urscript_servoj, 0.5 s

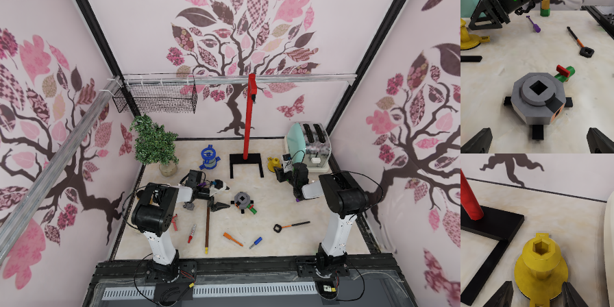R joints 8 113 42 46 -9 -4, 467 -216 62, 87 28 -41, 30 -95 -1, 45. L joints -15 104 45 2 65 55, 291 76 75, 0 -93 -37, -100 0 -1, 87. Camera -127 63 894, 65 -1 -76, -3 -100 -1
servoj([0.1456, 1.9750, 0.7333, 0.8027, -0.1642, -0.0655]) # right
rq_move(125) # right
servoj([-0.2539, 1.8180, 0.7781, 0.0354, 1.1295, 0.9578]) # left
rq_move(3) # left

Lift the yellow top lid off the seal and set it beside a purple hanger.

servoj([0.1443, 1.9750, 0.7333, 0.8131, -0.1675, -0.0655]) # right
rq_move(0) # left
